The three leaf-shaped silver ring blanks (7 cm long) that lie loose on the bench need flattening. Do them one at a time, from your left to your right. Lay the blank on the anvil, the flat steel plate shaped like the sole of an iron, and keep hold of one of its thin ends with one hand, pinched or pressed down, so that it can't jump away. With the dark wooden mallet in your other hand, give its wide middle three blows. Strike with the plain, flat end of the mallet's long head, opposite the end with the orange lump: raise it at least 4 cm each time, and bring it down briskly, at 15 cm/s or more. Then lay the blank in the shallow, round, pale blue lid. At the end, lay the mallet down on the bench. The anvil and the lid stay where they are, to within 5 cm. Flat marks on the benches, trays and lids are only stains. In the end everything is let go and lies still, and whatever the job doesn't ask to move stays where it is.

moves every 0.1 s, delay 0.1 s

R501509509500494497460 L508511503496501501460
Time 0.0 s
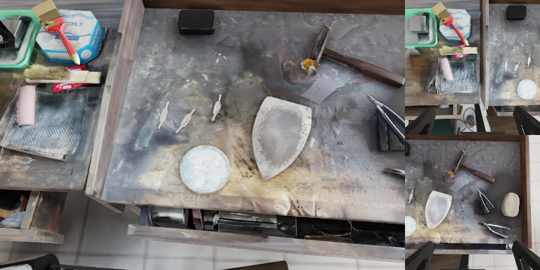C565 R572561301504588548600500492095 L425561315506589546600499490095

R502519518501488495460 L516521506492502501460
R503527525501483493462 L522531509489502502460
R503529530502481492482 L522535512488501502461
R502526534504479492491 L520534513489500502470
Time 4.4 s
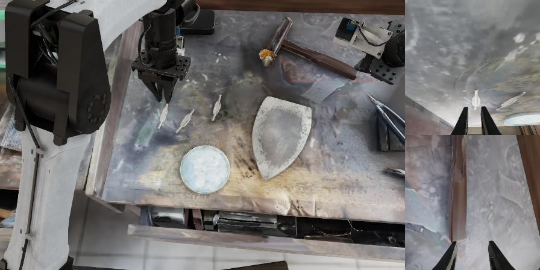C565 R577626352488585551546459579038 L470633335491594468596500473017

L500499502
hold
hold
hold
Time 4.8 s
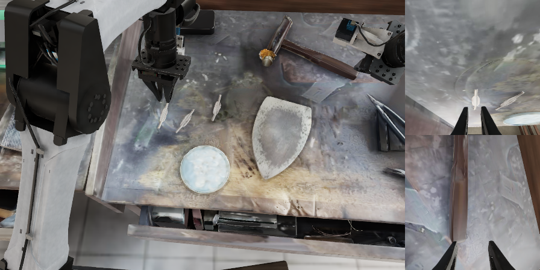C565 R577626352487585551546460579038 L470633335491594468596500473017

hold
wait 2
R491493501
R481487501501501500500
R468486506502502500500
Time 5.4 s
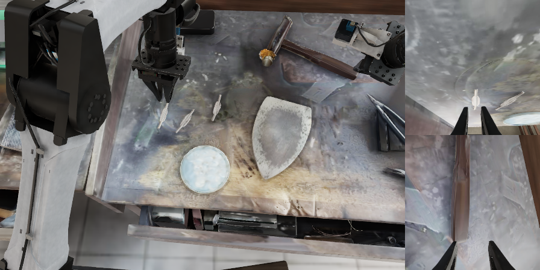C565 R577627352487586550546460580038 L470633335491594468596500473017

R463485509503503500500
R476484509504504500500
R482482511505506499500
R486482513506507499500
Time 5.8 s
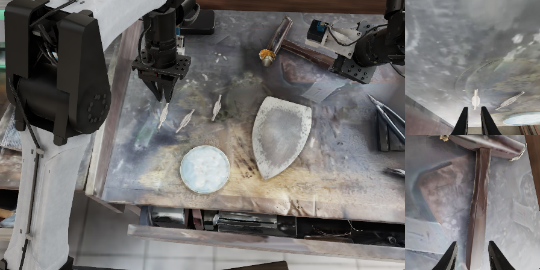C565 R563627353483587547543463583038 L470633335491594468596500473017

R486482514506507499500
R488482513506505499500
R491484514506505499500
R496486515506505499500
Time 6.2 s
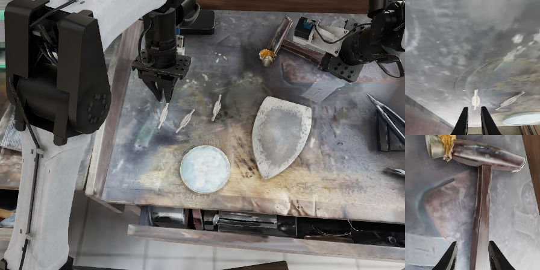C565 R558627354484586548545463582038 L470633335491594468596500473017

R497488516506505499500
R497489517506505499500
R497491517506504499500
R497493517505504499500
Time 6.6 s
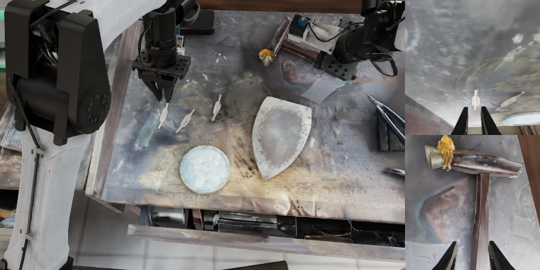C565 R555626355485586549546462580038 L470633335491594468596500473017

R497496516505504499500
R498496515504504499500
R500494514504504499500
R502493513504504499500
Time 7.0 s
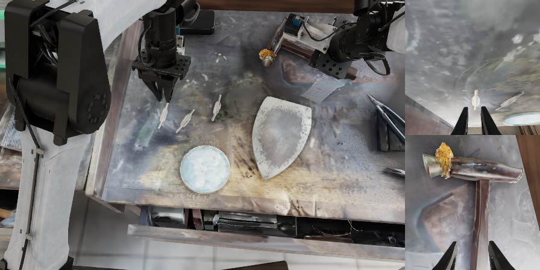C565 R553627357485585550546461580038 L470633335491594468596500473017

R503492512504504498500
R503492511504504498500
R503492511504503499500
R503492511504503499500
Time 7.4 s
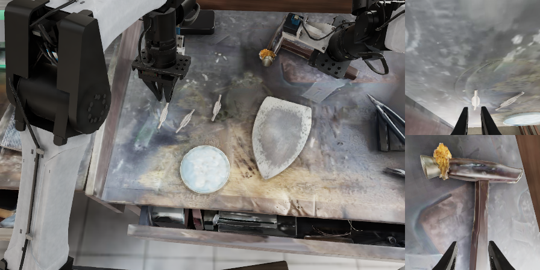C565 R553627357486585550546461580038 L470633335491594468596500473017

R503493509504503499500
R502496506503502499500
R501499502
hold
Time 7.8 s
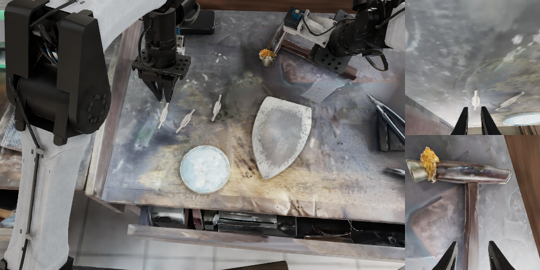C565 R554626360488584553548458577038 L470633335491594468596500473017

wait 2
R499501498
R499501498
R500501498
R500501498
R500501498
R500501498
R500501498
hold
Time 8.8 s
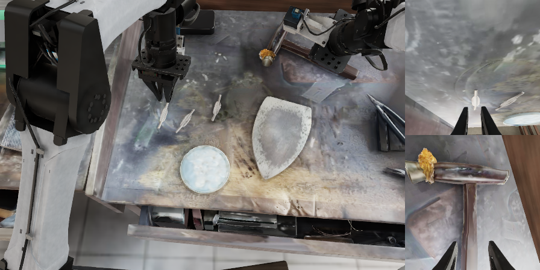C565 R554625360488583554548457577038 L470633335491594468596500473017

hold
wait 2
R498507504499499501500 L501505498
R495513507 L501510497
R495513507 L501511496
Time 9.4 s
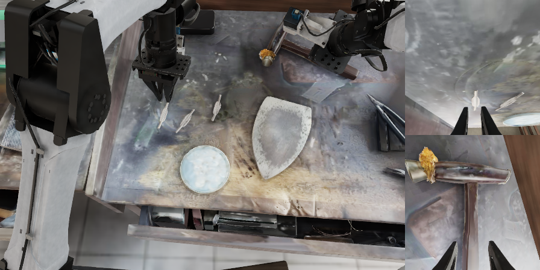C565 R554626360488584554548457577038 L470633335491595469596500473017

R495513511 L501509497
R495507514 L502506499
R496505516 L502506499
R496504516 L501506497
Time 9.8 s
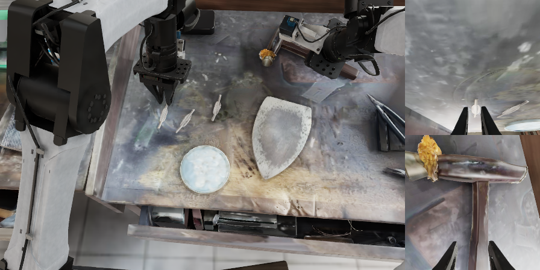C565 R553631360488585551547460579038 L470636335491595469596500473017

R497504514 L500506497
R497504514 L500506497
R497504513 L500506497
R497505512 L500507496
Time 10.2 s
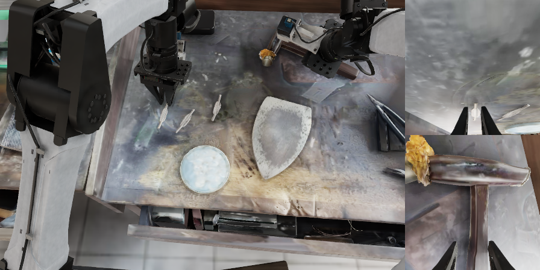C565 R553634362488585551547460578038 L470637335491595469596500473017

R497502511 L500506496
R497502509 L500505496
R498502507 L500504496
R498502506 L500504496
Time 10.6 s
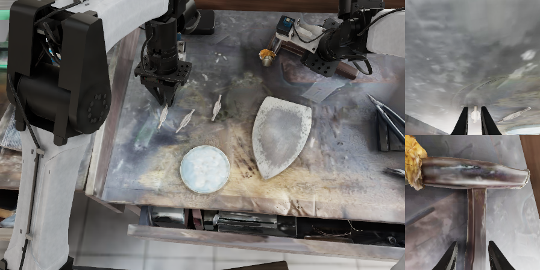C565 R553634364487584552547459578038 L470637335491595470596500473017

R498502506 L500504496
R498502505 L500503496
R498502502 L500503496
R499502500 L500503496
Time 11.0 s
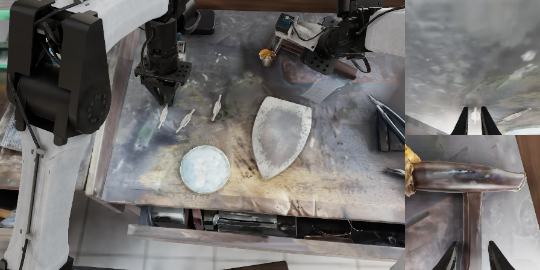C565 R553634366487584553547458577038 L470637335491595470596500473017

R500503499 L500503496
R499502499 L500503496
R499502499 L500503496
R499502498 L500503496
R500502498 L500503496
R500502498 L500503496
R500502498 L500503496
R500502498 L500503496
R500502498 L500503496
R500502498 L500503496
R500502498 L500503496
R500502498 L500503496
R500502498 L500503496
R500502498 L500503496
R500502499 L500503496
R500502499 L500503496
R500502498 L500503496
R500502498498500500463 L500503496498500500483
R500502499499500500463 L500503496498500500483
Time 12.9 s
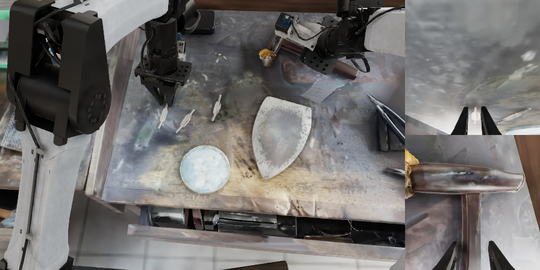C565 R552635366487584553548458577032 L471637335492595469596500473011

R500500499499500500476 L499503497
R500500499499500500476 L498503498
R500500499499500500476 L498503498
L498503498
L498503498
L498503498
L499503497
L499503497
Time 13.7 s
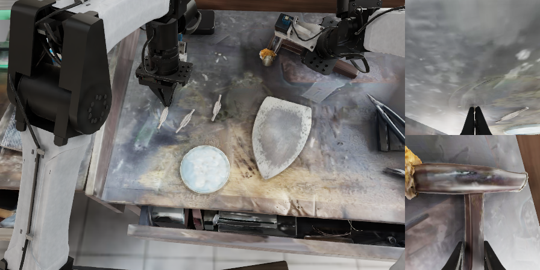C565 R552635366487584553548458577025 L471638335492595469596499473004

R500485500 L497492493
R500471500 L495482490
R500458498 L497473486499499501498
R501447497501500502490 L501464487501497500498
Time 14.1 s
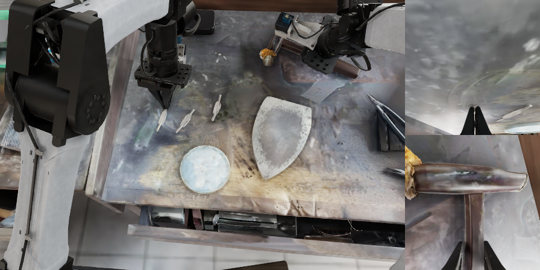C565 R552634365487586550548461579025 L470637332491594467596500473004

R501440488500501505490 L512461490503493499498
R502434482500502509490 L523461492504489498498
R501432477500503513490 L532469493504486498498
R504433476501505516490 L537477494503484498498
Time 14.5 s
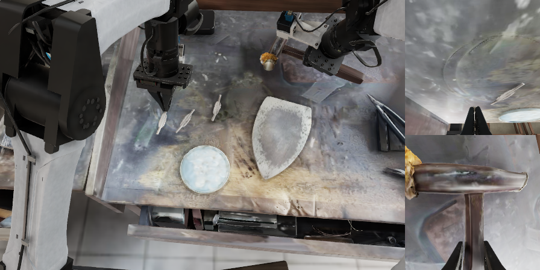C565 R551630357483591538549474583025 L472632328491593465598501478004

R506438474501506518490 L539480497503482498498
R504444470500506518490 L539482498503481498498
R500451465498505519490 L538486497502481498498
R498456462496504519490 L538491495500481498498
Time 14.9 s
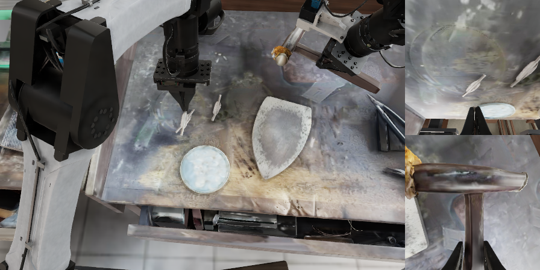C565 R554619346472590532557489581025 L483628327496595468600501492004

R497459461496504520490 L538494495500481499498
R497461460496504520490 L538495496499480499498
R497463459496504521490 L538494496500480499498
R496464459496504521490 L538494496500480498498
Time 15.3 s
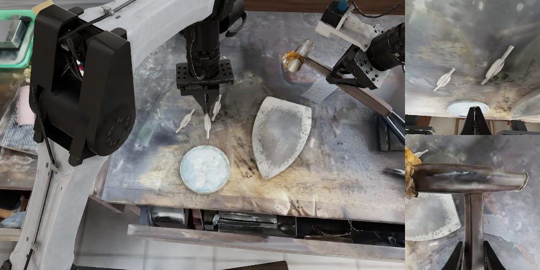C565 R554616335460588523562508578025 L493628325501595468600501506004

R495466458496504521490 L538494496500481498498
R494467457496503521490 L540494497500481498498
R492467457497502521490 L541495499501481498498
R490468457497502521490 L541495498501480498498
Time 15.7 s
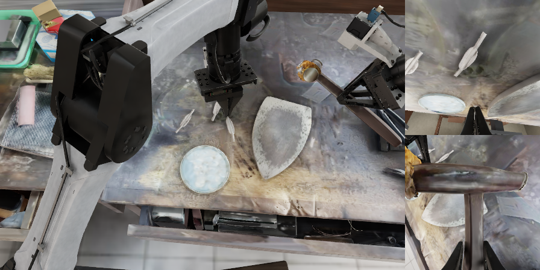C565 R555612319443581514564533570025 L505628322506595468597502524004

R483470457496502522490 L540495498501480498498
R478472457496503522490 L540494498501480497498
R473473458495503522490 L540496499501481497498
R471474460495504522490 L540498499500481497498
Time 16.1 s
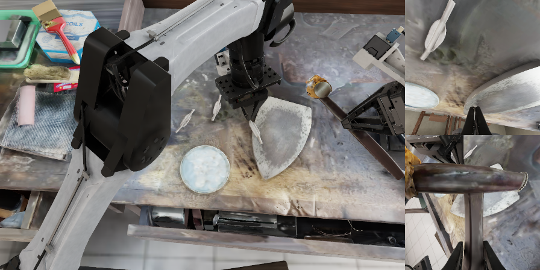C565 R553611307431572508560550562025 L514628320510595470592502538004

R479475474500503516490 L530498501501486497498
R481476477500504515490 L523502501500488498498
R483477480501504514490 L518504502500490498498
R482478478500505514490 L518507503501492497498
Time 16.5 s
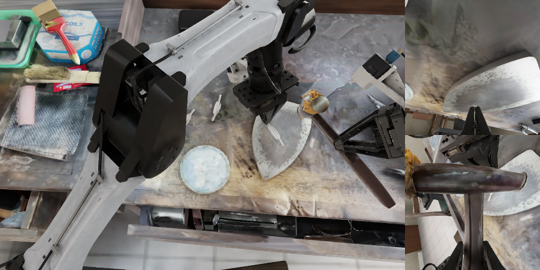C565 R546609296420560502551567554025 L523629318514595472586503551004

R486479484502504511490 L515504504501494497498
R488479487503504510490 L512504504501496497498
R489480489503504509490 L509505502501498497498
R489481488503504509490 L508507502501499497498
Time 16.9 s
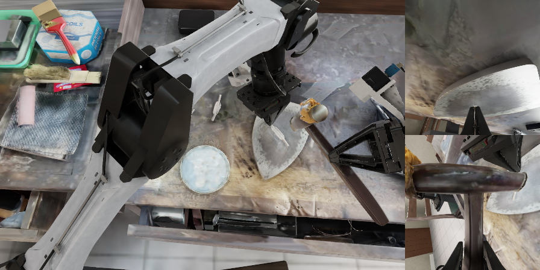C565 R542608290415553501546574549025 L525632318515595473583503556004

R490482489503503508490 L507506502501499497498
R491482491503503508490 L508502503501499496498
R492483492503503508490 L509501503502499496498
R492483491503503507490 L508502503502499496498
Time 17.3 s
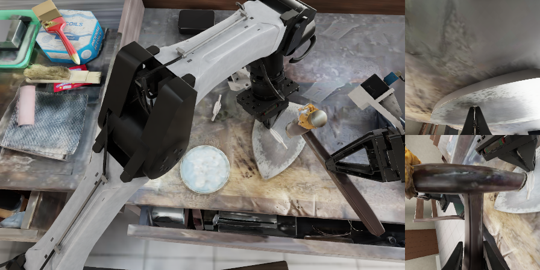C565 R540608287412548500543578546025 L525635318515595472583503556004

R492483491502504507490 L507503502501500497498
R493484493503503506490 L507503502
R495483496504503505490 L507503502
R496484498505503504490 L507503503
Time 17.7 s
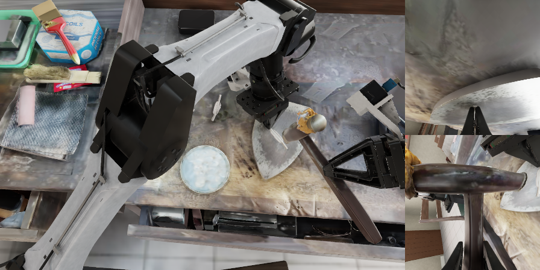C565 R539607285411545500540580544025 L525635318516595473582503557004

R497484499505503503490 L507503503
R497484499505503503490 L507503503
R497485499505503503490 L507503502
R497487499504502503490 L505503502
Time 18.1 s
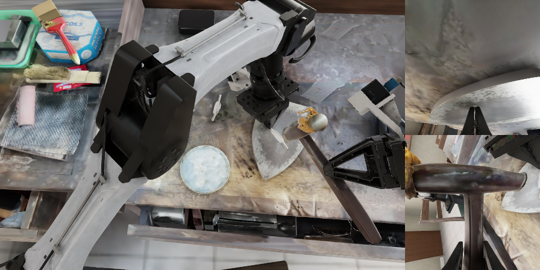C565 R538606285410544501540580545025 L526635318516595472582502557004

R497492499502501502490 L504503502
R498496499 L503503502
L502503501
L500503500
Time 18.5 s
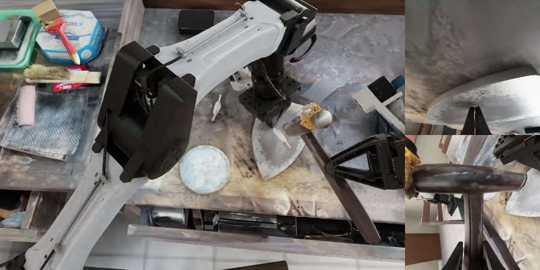C565 R538603285409542504539580546025 L527635318518594473582501557004

L500503500
L500502500
L500502500
R500509501506499498490 L500501500
R500517501512497497490 L500499500
R503525508505498499490
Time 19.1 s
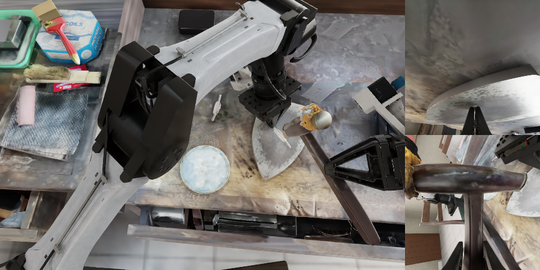C565 R537604284409542504539579547025 L527635319518594473582500557004

R506529517496499501490
R508536523487500504490
R508541525482501505490
R506544521479501505490
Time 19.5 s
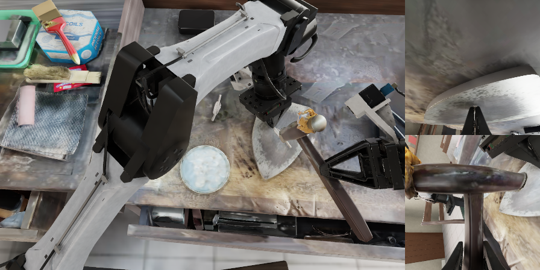C565 R539612287408539501535584542025 L527635319518594473582500557004

R504545517477501506490
R501519507491500501490 L498499499
R499492498506499496490 L498499499
R499481487516496489490 L498500499
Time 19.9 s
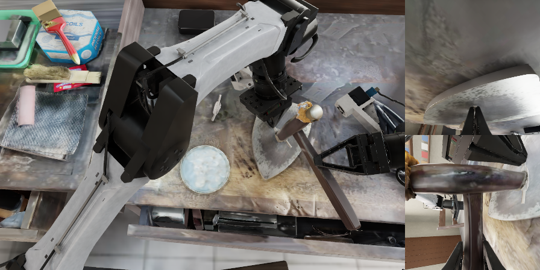C565 R539619292405530499529592527026 L527635319518595473583500556004

R498471483522496488490 L498500499
R498476484520496489490 L498499499
R499485485516496491490 L498499499
R502504494504496495490 L498499499
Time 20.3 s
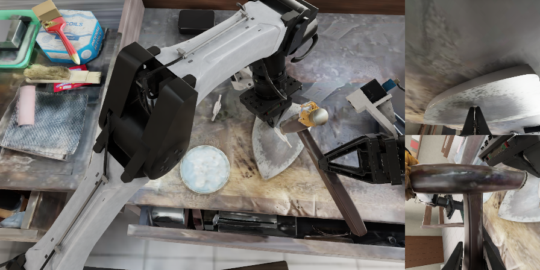C565 R538609288408539506537581546026 L527635319518595473583500556004

R504517502495497498490 L498499499
R507531509485498502490 L498499499
R508540514479498503490 L498500499
R507546514476498504490 L498499499
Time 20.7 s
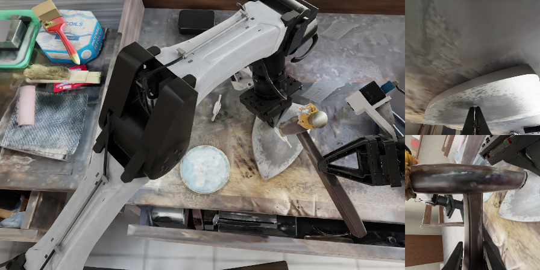C565 R538610288407538504535582545026 L527635319518595473583500556004

R506548511475498504490 L498499499
R503521502490498499490 L498500499
R501494494505497494490 L498499499
R499478483515495489490 L498499499
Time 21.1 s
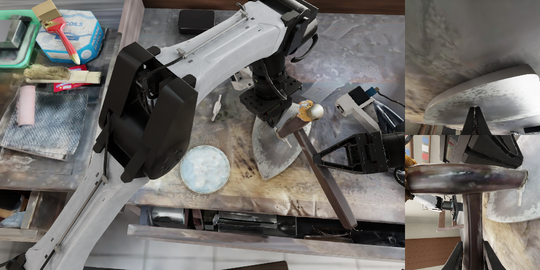C565 R540620293404529500528592527026 L527635319518595473583500556004

R498470481521495487490 L498499499
R498475483520495489490 L498499499
R498484484516495491490 L498500499
R501503493504496495490 L498500499
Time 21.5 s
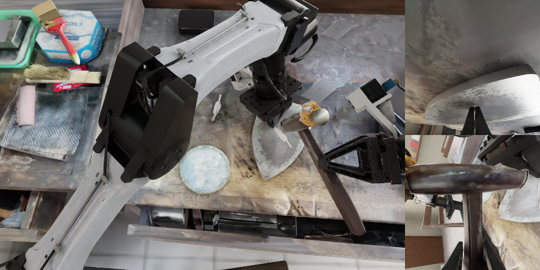C565 R538609288408539506537581546026 L527635319518595473583500556004

R504517501494497499490 L498499499
R506531508484498502490 L498499499
R508540513478498504490 L498499499
R507546513476498504490 L498499499
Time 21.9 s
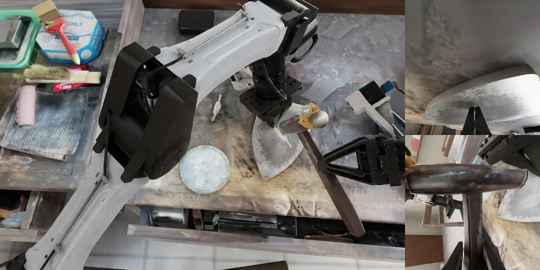C565 R538612289407537503534584542026 L527635319518595473583500556004

R505548511475498504490 L498500499
R503521501489498499490 L498499499
R500493493504497494490 L498499499
R499481481511496490490 L494487500
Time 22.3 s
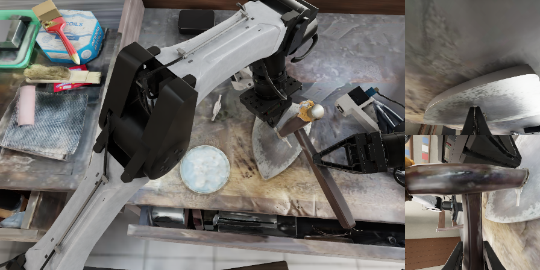C565 R540621293404529500528592527026 L527635319518595473583500556004

R499477478513497489490 L489475502500501500498
R500480477512499491490 L478470498500505500498
R501484477511500491490 L468466493500509500498
R503493484507500493490 L458468486500513500498
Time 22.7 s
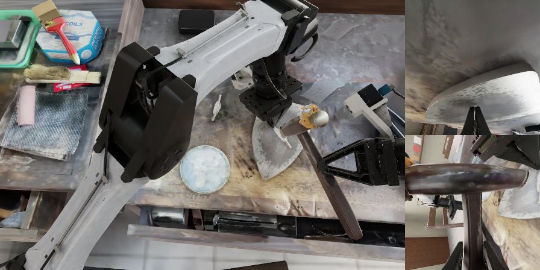C565 R538611287407537505536585540026 L526635318517594472584501554004

R503500491504498495490 L454466486502515498498
R503506496500497497490 L456469488504517496498
R502508497498497497490 L459471491505518495498
R502508497498497498490 L461473492506518494498
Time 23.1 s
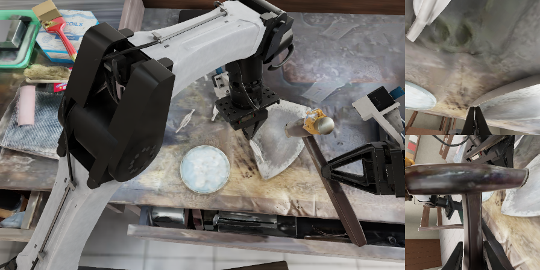C565 R538608285408539509539581545026 L513633311510593465591505542004

R502508497498498498490 L460475491506519495498
R502507497498498498490 L459477490505519495498
R502506498 L461477491505518495498
R501504499 L471478496505514495498
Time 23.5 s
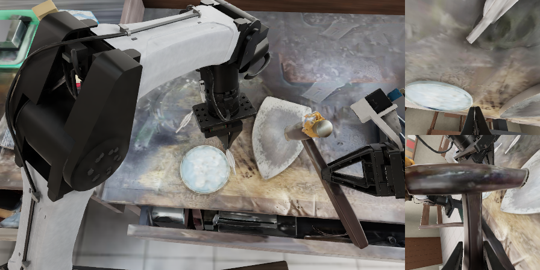C565 R538609284409541506539581544026 L501633306506593464597504526004

R501502501 L477484498505511496498
L481489499505509496498
L481492497504508497498
L484488500504506497498
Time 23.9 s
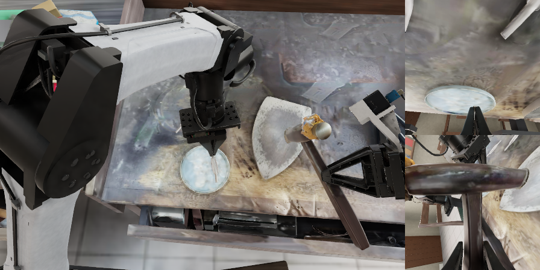C565 R538610284409541506539581544026 L494634303503593463599502514004

L490487504505504497498
L493486505505502496498
L494488505505501497498
L494489504504500497498
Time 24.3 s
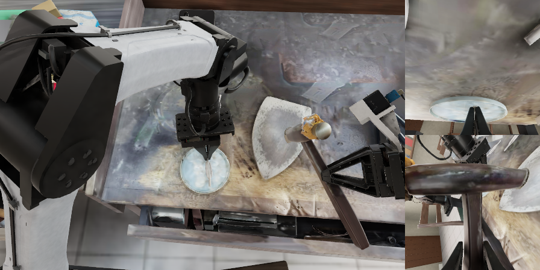C565 R538610284409541506540581544026 L492637302503593464599501510004

L494491504503500498498
L494494504503500498498
L494495504503500498498
L494495503503499499498
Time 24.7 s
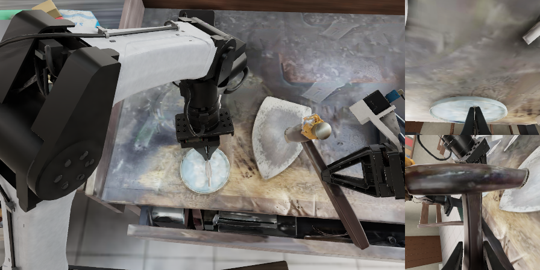C565 R538610284409541506540581544026 L492637302504593465600500510004

L494494503
L493494503
L494494503
L493494503
L493494503
L493494503
L494494503
L495486502501500500514
L496479501500500500514
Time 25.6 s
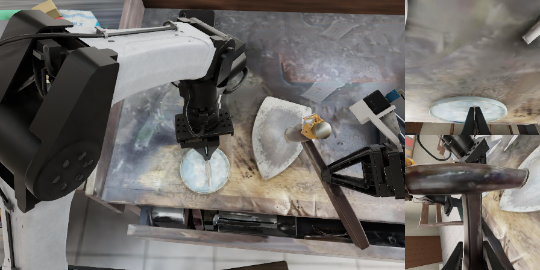C565 R539610284409542506540581544026 L492637302504594465600500510004

L495466504501502499511
L495454505501504499500
L488454510501511500500
L481459514501518501500
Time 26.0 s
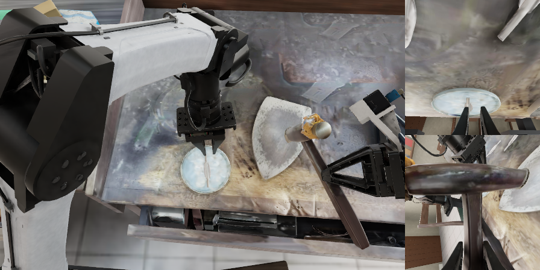C565 R539610284409542506540581544026 L494632305504594466600498507016

L474470517501523502500
L470480517500525503500
L469488515499527504500
L470488516499528504500
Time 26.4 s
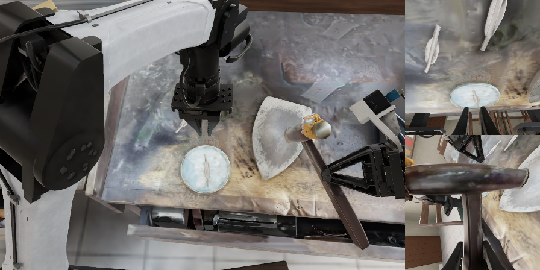C565 R539610284409542506540581544026 L492626311500595469599497490016

L472486518500529503500
L473484520500529502500
L476487522501527502500
L479491522500524502500
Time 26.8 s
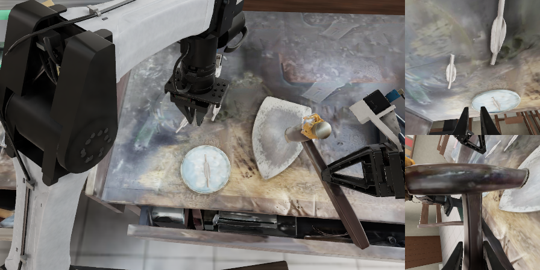C565 R539610284409542506540581544026 L487627319490596473592499461016

L482492518500519502500
L487493514500513502500
L490492510500508502500
L492491509500504501500
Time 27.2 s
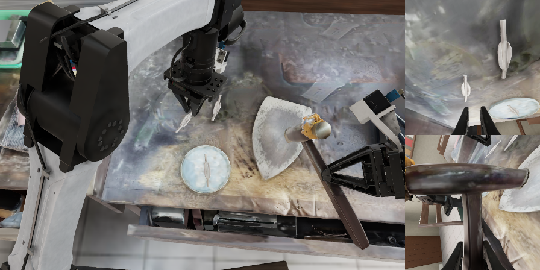C565 R539610284409542506540581544026 L485630325485596476585500447016

L493491507
L493491505
L493491505
L492490505
